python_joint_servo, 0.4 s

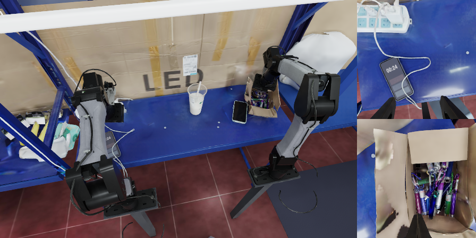R joints -10 97 79 -50 3 19, 386 -383 125, 34 -11 -93, -48 -87 -8, 0. L joints 5 69 71 -65 7 12, 278 321 212, 45 -6 -89, -14 -99 -1, 58. Camera -248 159 815, 61 -12 -79, -19 -98 -1
right.servo_j([-0.178, 1.695, 1.371, -0.869, 0.053, 0.331])
right.gripper.move(0.000)
left.servo_j([0.094, 1.201, 1.237, -1.132, 0.118, 0.214])
left.gripper.move(0.058)

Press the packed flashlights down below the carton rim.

right.servo_j([-0.193, 1.779, 1.351, -0.880, -0.049, 0.312])
left.gripper.move(0.059)
